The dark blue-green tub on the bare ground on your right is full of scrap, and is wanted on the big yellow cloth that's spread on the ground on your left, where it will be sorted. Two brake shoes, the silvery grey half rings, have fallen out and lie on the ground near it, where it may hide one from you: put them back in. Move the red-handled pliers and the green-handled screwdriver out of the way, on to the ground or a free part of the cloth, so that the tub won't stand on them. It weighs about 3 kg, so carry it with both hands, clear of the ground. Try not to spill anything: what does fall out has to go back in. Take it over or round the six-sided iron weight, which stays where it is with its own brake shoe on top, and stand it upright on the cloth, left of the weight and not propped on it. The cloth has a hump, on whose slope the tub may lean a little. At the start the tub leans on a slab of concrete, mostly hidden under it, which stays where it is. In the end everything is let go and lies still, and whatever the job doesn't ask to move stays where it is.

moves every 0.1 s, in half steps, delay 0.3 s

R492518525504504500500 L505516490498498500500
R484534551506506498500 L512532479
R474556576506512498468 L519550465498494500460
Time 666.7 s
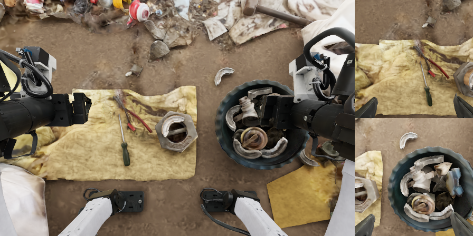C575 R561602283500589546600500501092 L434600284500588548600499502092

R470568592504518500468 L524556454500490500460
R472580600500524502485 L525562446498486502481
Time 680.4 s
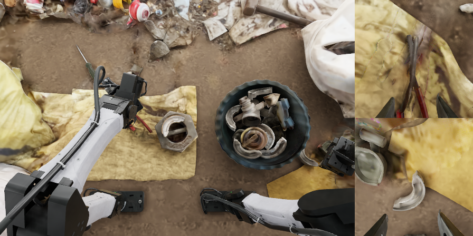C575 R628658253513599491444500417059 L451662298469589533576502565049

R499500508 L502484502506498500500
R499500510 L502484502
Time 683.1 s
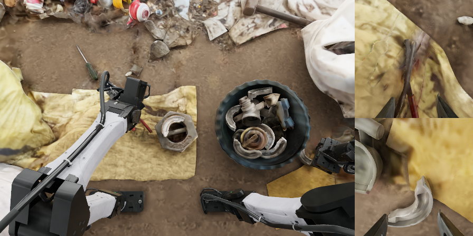C575 R629667254516598493452501412059 L450665303467586540572495569049

R490528479496500506500 L493536493490504501500
R488520479496500506500 L495530492490504499500
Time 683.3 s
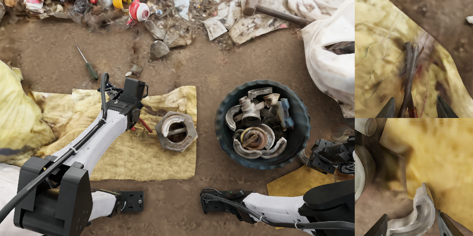C575 R629671253515599492454500411059 L448669304466586539572497569049

R488518481498502506500 L495528492492504499500
R488518481498502506500 L495528492492502499500
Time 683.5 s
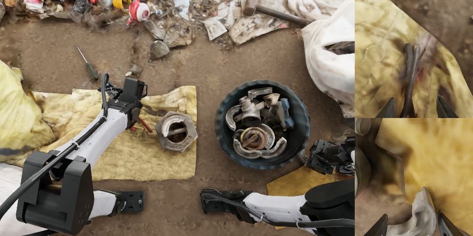C575 R629672253515599492454500411059 L448670304466586538572498569049

R488518481498502506500 L495528490492502499500
R489514485 L497524490492502499500
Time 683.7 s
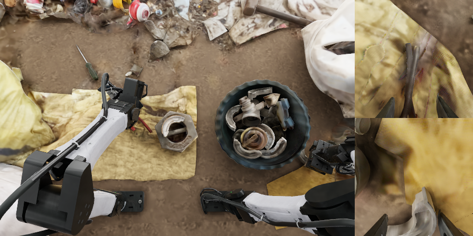C575 R629672253515599492454500411059 L448670304466586538573498569049

R495510492 L498516494
R498504496 L500506500
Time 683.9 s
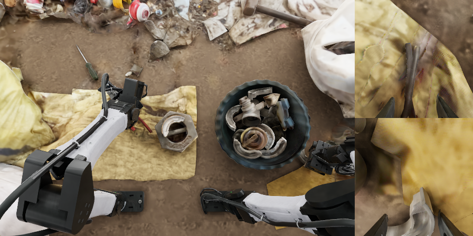C575 R629674252513599491454499411059 L447671304466587537573499569049

hold
hold
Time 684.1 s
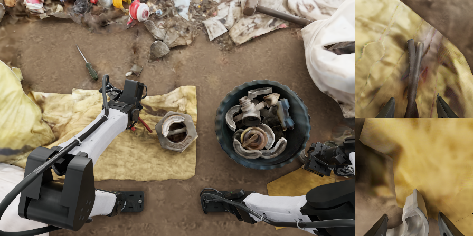C575 R628674251512599491454498411059 L447673303467587536573500568049

hold
hold
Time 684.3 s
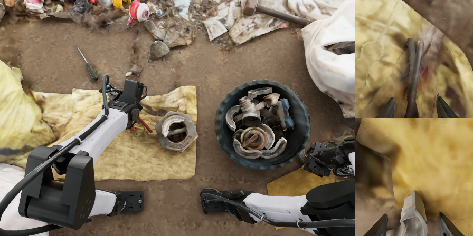C575 R628675250512599491454498411059 L447673303467587535573500568049

R500500500500500500460 L500500500500500500460
R500500500500500500460 L500500500500500500460
R500500500500500500462 L498500500500500500472
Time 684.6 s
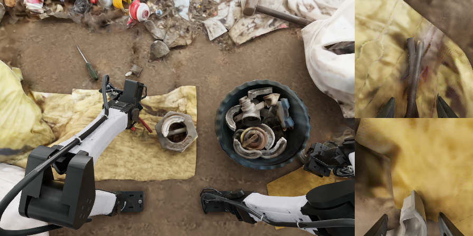C575 R628675250512599491454498411059 L447673303467588535573500568049

R496500500498500500473 L504502500500500498483
R496500500498500500473 L504502500500500498483
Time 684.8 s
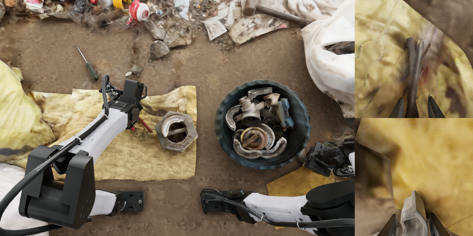C575 R628675251513599492454498411028 L447673303466587535573501568018

R496500500498500500473 L504500500500500498483
R498468500 L506472497
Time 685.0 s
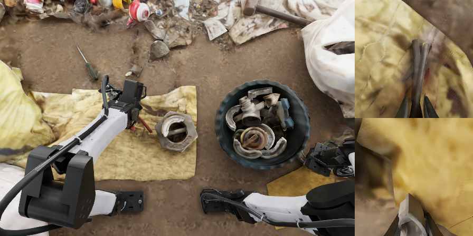C575 R628675251513599491454498411028 L447673303466587535573501568017

R496438500 L511444493
R505388506504502494490 L526402504502524498490
R531340519514504481490 L542360532512546497490
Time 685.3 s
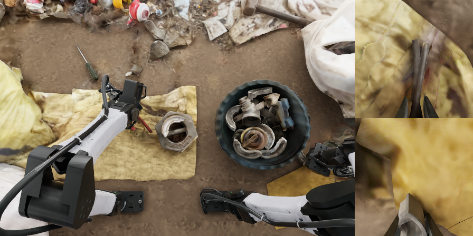C575 R627675250511599491454497411028 L447673303466587535573501568017

R538310525520506472490 L576354580520568496490
R534306525522508472490 L598370606522580496490
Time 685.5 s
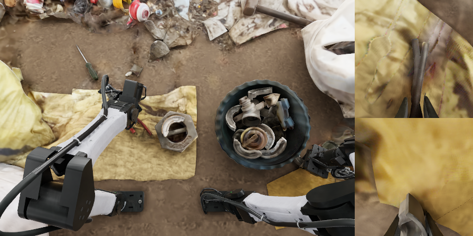C575 R623672248503599486454489412028 L446672298466590527574507567017

R516316523522510476490 L611418611516586499490
R504322524522510478490 L613454610510588503490
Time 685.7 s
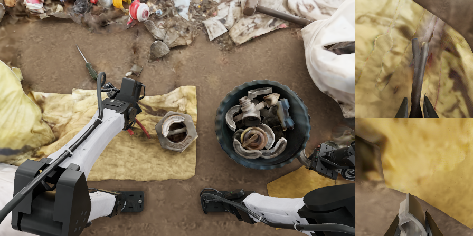C575 R625659249506599489454493412028 L450662302473590535583503556017

R469342538522510478490 L613480610506590502490
R439360553522510478490 L615484610508592503490
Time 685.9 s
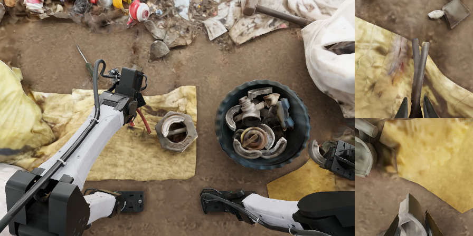C575 R625645250509599492453497412028 L458656311483588544593499537017

R404412568522510480490 L617478614512592499490
R390454573524514480490 L621474614514592499490
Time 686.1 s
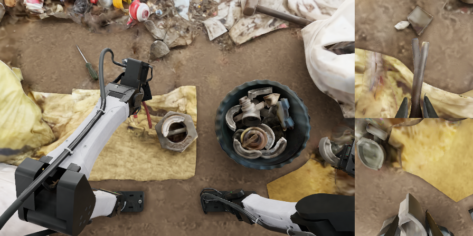C575 R624634251511599494450500413028 L466658318493589545599500517017

R376498566521518484490 L623476614514592497490
R377526558519520488490 L626480609512594497490
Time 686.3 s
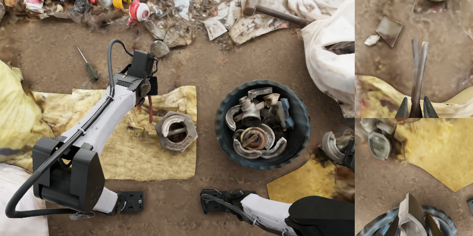C575 R616627256514599497451505413028 L473660327503590544600500495017

R389548551515522487490 L620496600512594495490
R400560546515524487490 L615508594515594493490
